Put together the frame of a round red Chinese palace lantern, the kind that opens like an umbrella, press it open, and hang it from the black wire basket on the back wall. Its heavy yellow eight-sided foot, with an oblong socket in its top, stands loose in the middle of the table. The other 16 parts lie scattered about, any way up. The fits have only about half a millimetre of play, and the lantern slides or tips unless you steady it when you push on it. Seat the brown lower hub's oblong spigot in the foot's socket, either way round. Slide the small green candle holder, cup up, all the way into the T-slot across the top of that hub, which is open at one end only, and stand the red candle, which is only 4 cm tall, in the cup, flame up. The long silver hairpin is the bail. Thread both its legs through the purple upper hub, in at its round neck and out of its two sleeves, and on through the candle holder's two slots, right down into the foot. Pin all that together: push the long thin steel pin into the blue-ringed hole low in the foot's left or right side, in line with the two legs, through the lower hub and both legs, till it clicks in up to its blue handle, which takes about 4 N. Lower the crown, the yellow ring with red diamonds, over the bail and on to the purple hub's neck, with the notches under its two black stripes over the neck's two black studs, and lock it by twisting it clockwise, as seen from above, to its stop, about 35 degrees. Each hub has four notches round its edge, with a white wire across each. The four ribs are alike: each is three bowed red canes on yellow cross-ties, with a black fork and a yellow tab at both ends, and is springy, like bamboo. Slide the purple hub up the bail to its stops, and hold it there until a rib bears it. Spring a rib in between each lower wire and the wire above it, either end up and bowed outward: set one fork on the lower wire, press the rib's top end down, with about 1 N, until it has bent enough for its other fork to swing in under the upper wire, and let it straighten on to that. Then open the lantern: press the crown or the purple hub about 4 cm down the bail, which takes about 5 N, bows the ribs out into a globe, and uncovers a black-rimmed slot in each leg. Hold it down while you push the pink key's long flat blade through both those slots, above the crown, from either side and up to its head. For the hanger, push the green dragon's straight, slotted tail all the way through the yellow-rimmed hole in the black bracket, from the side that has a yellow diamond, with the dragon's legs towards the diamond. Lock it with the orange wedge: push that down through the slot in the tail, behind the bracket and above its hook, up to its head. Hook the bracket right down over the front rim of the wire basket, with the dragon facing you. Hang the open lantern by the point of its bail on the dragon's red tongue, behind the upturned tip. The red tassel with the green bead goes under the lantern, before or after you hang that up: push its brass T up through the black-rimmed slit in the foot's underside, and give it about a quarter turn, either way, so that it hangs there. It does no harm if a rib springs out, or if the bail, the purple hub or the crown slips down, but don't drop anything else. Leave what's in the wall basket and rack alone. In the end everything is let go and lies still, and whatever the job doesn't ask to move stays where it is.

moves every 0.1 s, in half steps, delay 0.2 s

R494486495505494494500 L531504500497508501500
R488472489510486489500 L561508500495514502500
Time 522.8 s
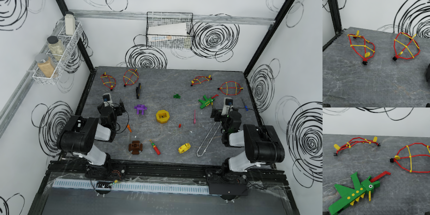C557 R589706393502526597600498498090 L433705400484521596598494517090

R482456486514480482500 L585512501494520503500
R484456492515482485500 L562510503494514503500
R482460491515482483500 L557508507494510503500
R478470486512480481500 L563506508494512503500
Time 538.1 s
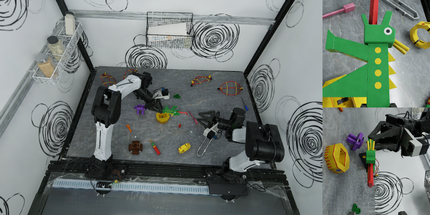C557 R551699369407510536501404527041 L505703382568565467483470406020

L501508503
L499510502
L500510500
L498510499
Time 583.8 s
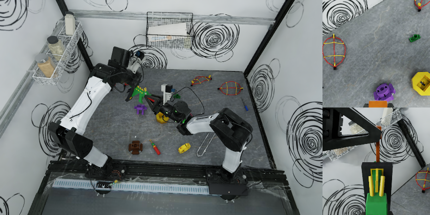C557 R484670383417482553537552577018 L474655399529570565584515447015

L494524490
L497520494
L498514495
L498512495
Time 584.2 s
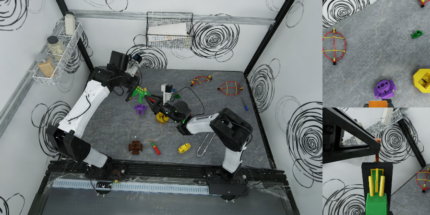C557 R484670383417482552537552577018 L472659398527572564585514449015

L500510496
L500508496
L502506496
L504504497
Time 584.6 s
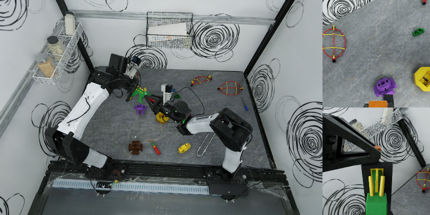C557 R484670383417482552537552577018 L471660397527571565585514449015

L504504497
L504504497
L504504497
L504504497
L504504497
L504504497
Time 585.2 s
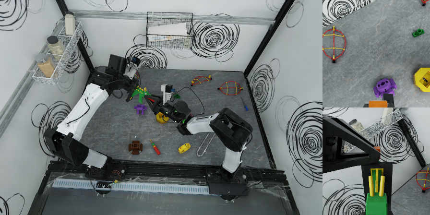C557 R484670383417482552537552577018 L471661397528571565585513449015

L504504497
L504504497
L504504497
L504504497
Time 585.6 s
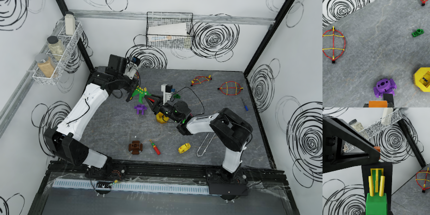C557 R484670383417482553537552577018 L471661397528571565585513449015

L504504497
L504504497498502499514
L503504499498500499513
L501504498498500499511
hold
L494498503
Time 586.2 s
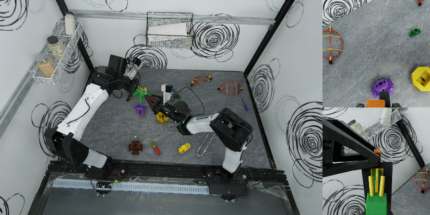C557 R484670384418482554538552576018 L472661396530571563584512447027

R497498496 L495496504
R499498497 L494498503
R497498496 L493498505
R497498496 L494496503
R499498497 L496496503
L499496502
